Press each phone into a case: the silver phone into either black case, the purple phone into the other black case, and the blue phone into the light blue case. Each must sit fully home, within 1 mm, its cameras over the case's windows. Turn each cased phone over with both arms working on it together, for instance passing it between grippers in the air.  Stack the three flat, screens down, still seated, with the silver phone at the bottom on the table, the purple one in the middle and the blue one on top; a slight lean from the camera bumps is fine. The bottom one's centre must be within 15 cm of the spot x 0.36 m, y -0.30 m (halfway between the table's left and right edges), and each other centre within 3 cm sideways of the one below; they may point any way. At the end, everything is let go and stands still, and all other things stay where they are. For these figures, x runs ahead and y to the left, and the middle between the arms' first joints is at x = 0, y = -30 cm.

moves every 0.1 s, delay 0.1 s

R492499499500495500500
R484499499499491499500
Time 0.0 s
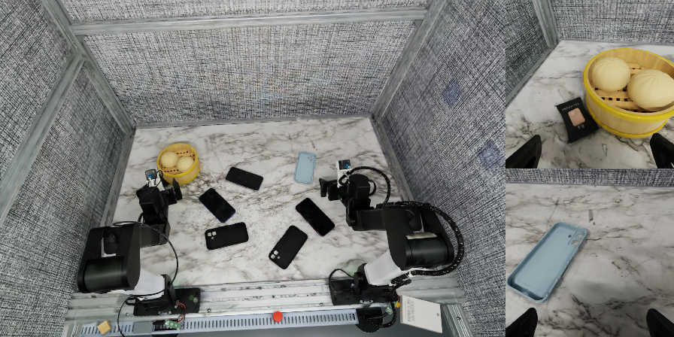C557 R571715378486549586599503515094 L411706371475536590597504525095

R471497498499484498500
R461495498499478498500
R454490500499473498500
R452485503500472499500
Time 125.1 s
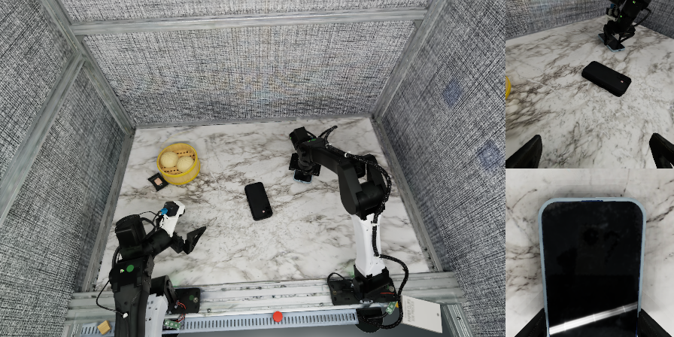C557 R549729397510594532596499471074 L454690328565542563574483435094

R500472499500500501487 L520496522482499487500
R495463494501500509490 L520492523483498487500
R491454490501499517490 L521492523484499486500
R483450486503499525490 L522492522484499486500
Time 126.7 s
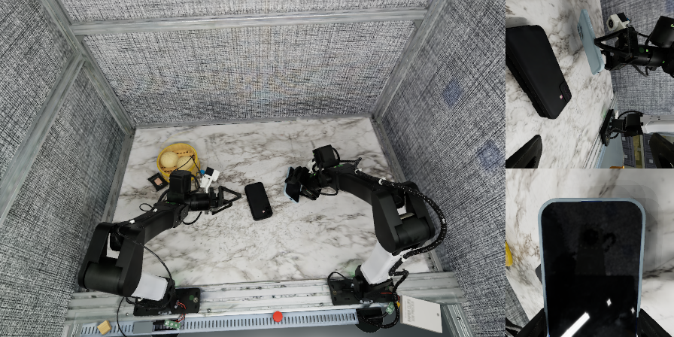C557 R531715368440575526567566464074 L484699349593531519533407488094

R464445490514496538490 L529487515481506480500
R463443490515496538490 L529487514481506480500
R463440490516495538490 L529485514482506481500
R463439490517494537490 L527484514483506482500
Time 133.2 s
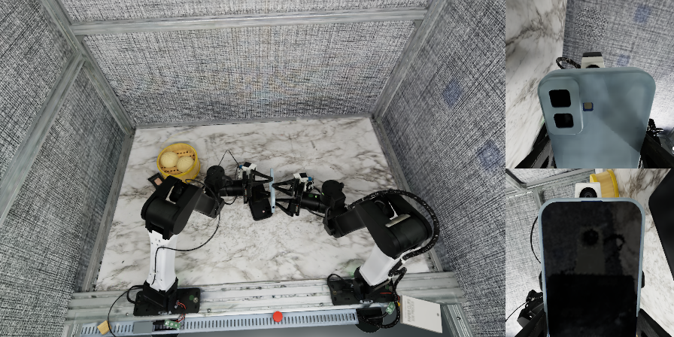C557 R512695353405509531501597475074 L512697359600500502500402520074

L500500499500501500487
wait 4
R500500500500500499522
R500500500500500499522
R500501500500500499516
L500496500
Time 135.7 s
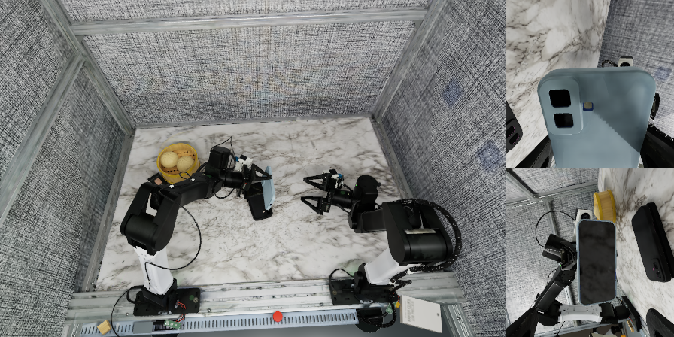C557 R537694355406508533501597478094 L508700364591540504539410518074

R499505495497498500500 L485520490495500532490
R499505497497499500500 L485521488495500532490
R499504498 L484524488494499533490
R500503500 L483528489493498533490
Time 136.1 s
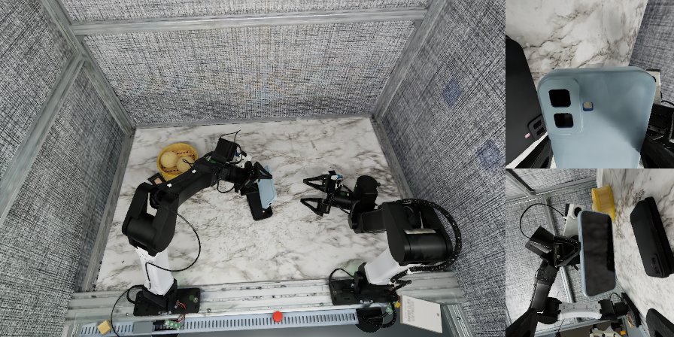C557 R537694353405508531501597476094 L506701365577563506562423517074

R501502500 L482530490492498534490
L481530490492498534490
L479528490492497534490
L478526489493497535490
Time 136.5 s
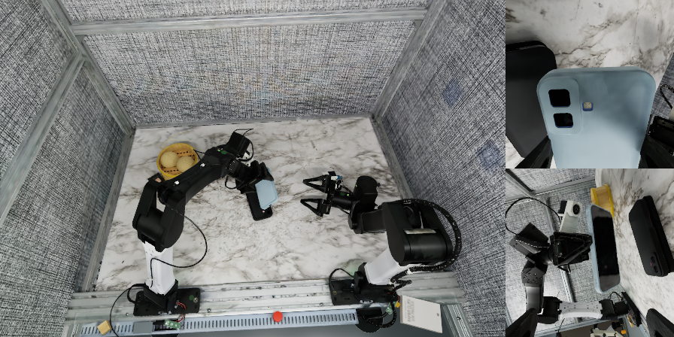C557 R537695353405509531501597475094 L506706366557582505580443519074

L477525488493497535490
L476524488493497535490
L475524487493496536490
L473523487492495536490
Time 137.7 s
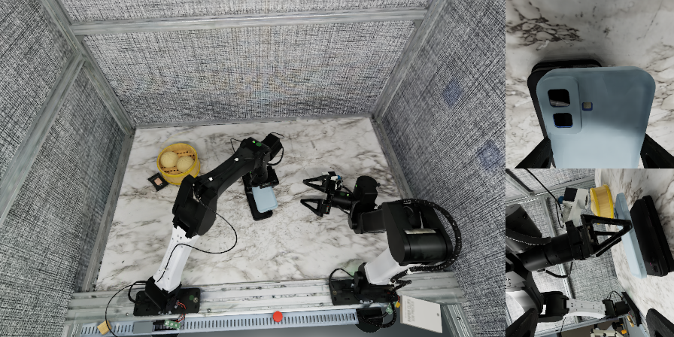C557 R537695353405509531501597475094 L503716367508600504597492522074

L480506487494497511490
L482506487494497510490
L482506486494498510490
L483506487494498509490
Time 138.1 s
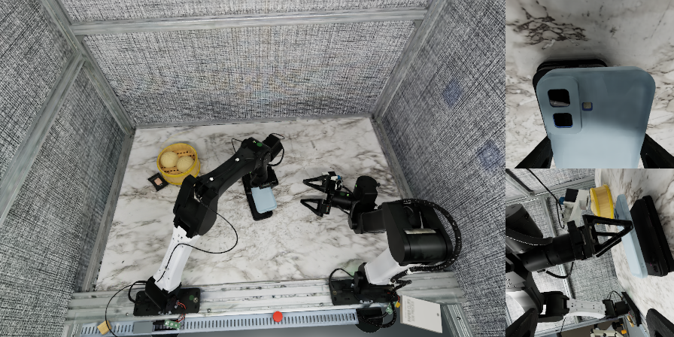C557 R537695353405509531501597475094 L502717367505600503597495524074

L487504488495499507490
L491503491496499505490
L494501494497500503490
L497501496
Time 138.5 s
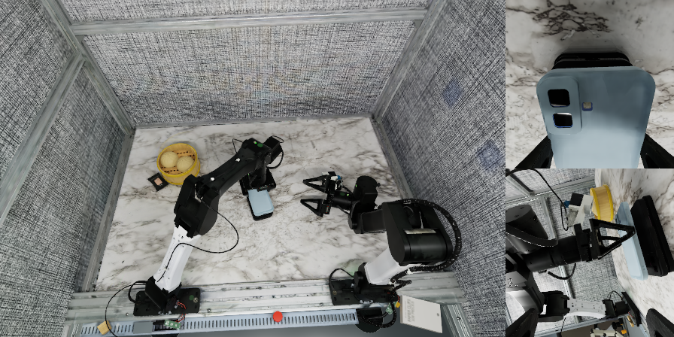C557 R537695353405509531501597475094 L499718364499600499597501525074

hold
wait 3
L501503502502501499490
L500505504502501498490
L499508504503502499490
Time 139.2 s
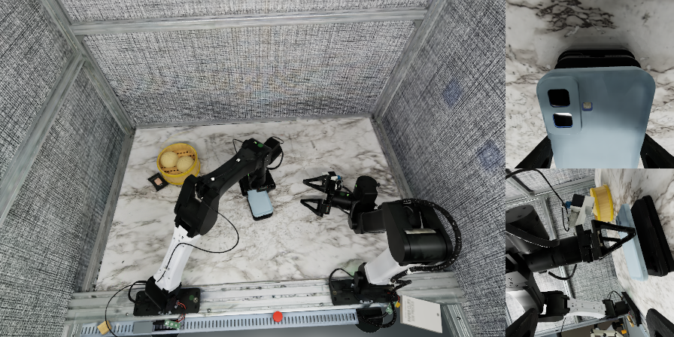C557 R537695353405509531501597475094 L499718364499600498597502525074

L498507503503502499490
L499506503503502499490
L499504503502501498490
L500501504502501498490
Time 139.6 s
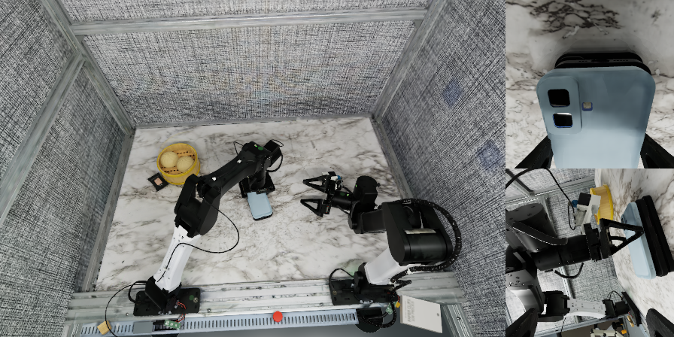C557 R537695353405509531501597475094 L498722364498600499597502524074

L500501503
L500501502
L500501502
L500501502
L500501502
L500501502
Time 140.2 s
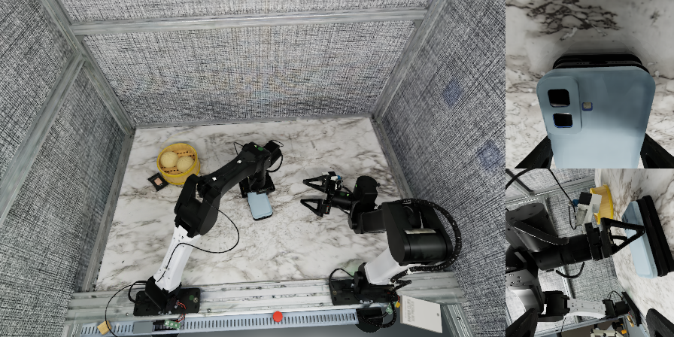C557 R537695353405509531501597475094 L498722364498600499597502524074

hold
hold
hold
hold
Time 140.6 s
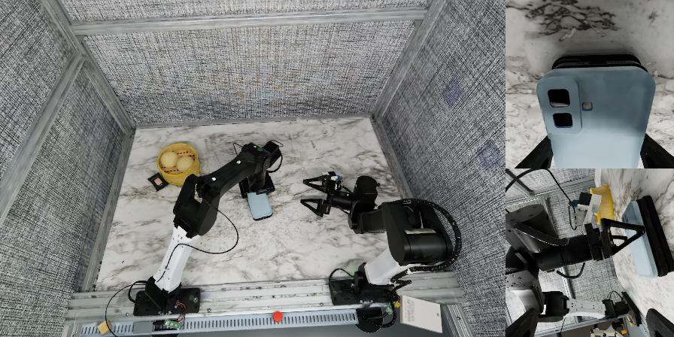C557 R537695353405509531501597475094 L498722364499600500597501523074

hold
L501498501501500500521
L501496501501500500521
L500486500500500500516
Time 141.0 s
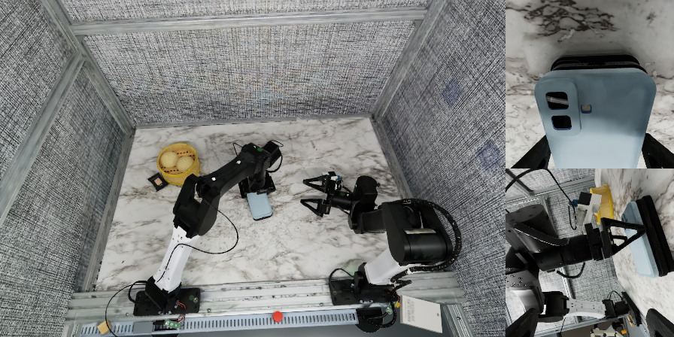C557 R537695353405509531501597475094 L499722365500600501597500523093

L498476498
L498453498
L498435498
L495449495
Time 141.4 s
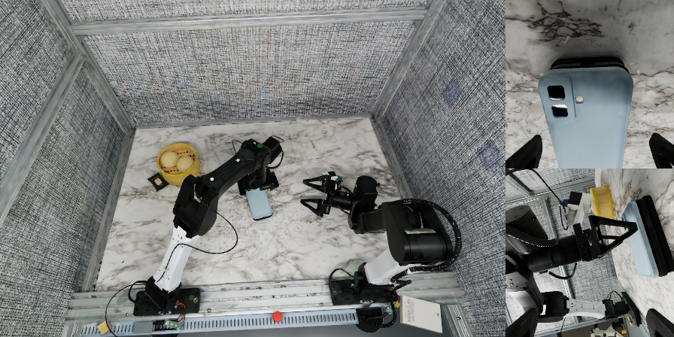C557 R537695353405509531501597475094 L501711367503600505597496522093

L490476489495499504500
L485504483491499507500
L488508486492499507500
L491507490494499505500
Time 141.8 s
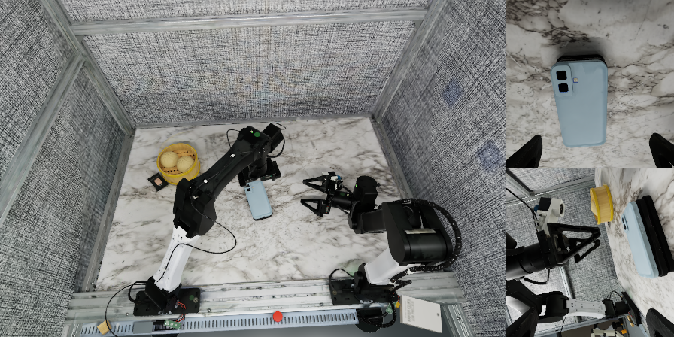C557 R537695353405509531501597475094 L501703367503600506597496522093

L492506491495499504500
L495505494496499503500
L496505496497499502500
L498504498
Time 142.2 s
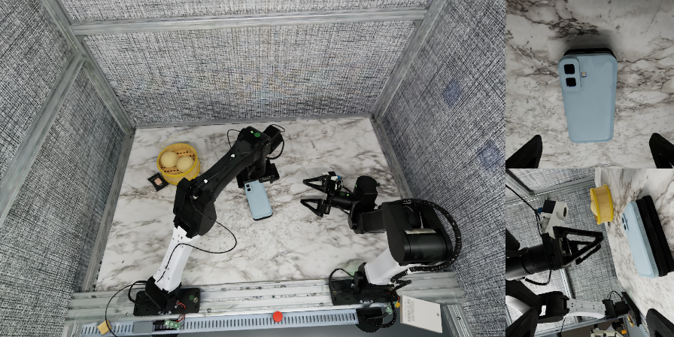C557 R537695353405509531501597475094 L499704364500600501597500522093

hold
hold
hold
hold
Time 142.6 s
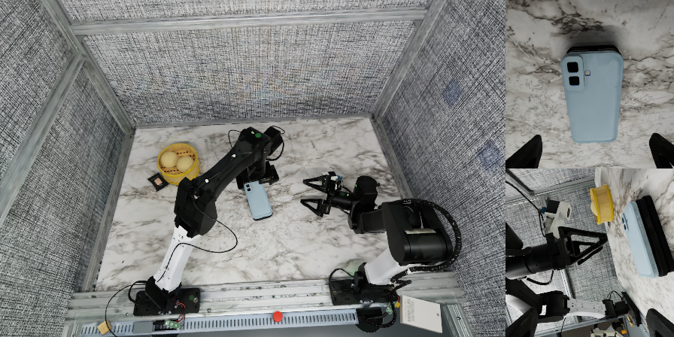C557 R537695353405509531501597475094 L499705364499600501597501522093

hold
hold
hold
hold
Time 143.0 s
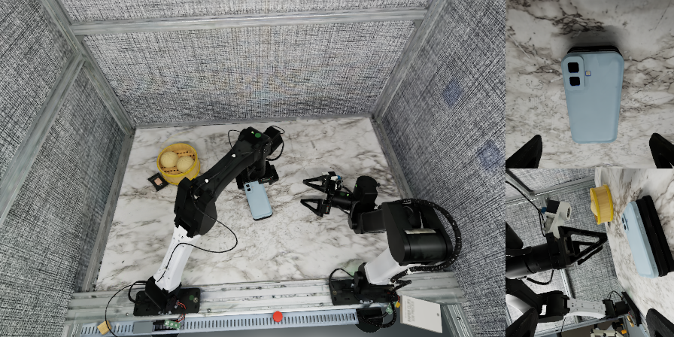C557 R537695353405509531501597475094 L499705364499600501597501523093

hold
hold
hold
hold
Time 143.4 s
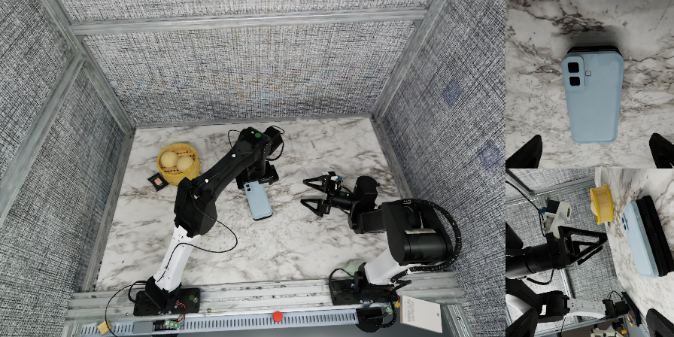C557 R537695353405509531501597475094 L499705364499600501597501523093

hold
hold
hold
hold
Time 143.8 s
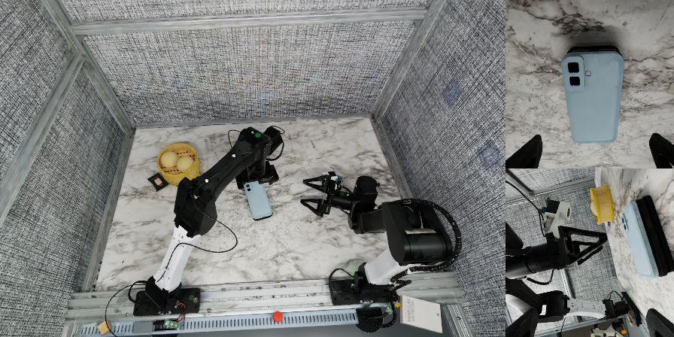C557 R537695353405509531501597475094 L499705364499600501597501523093

done
